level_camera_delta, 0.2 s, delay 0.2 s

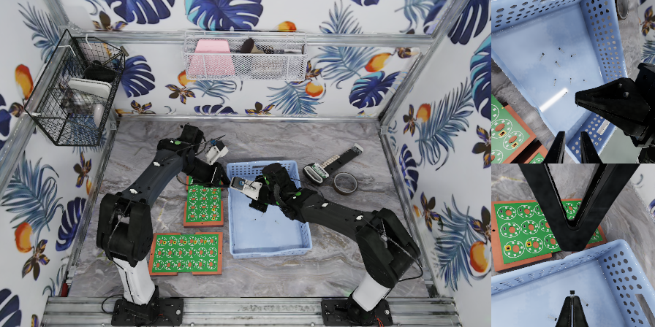R 15 859 454, -64 64 43, 30 -31 90, 2. L -45 821 460, 69 72 -2, 68 -66 -33, 15. Camera 981, 2 84 55, 100 -2 0

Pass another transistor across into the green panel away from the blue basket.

R495487505505498504498 L507494502502501495501
